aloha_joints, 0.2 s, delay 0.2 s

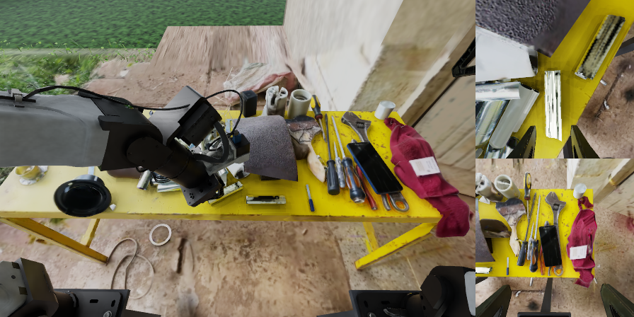R joints -13 76 97 -84 -6 -12, 272 -357 299, 47 0 -88, 1 -100 0, 92. L joints -46 87 51 -30 6 14, 220 52 58, 20 -36 -91, -88 -47 0, 37. Camera -15 1 463, 61 1 -79, 0 -100 0
[-0.806, 1.527, 0.892, -0.520, 0.107, 0.245, 0.40, -0.234, 1.330, 1.698, -1.464, -0.111, -0.216, 1.00]

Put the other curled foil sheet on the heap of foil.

[-0.822, 1.603, 0.854, -0.419, 0.089, 0.210, 0.39, -0.234, 1.330, 1.698, -1.464, -0.111, -0.216, 1.00]
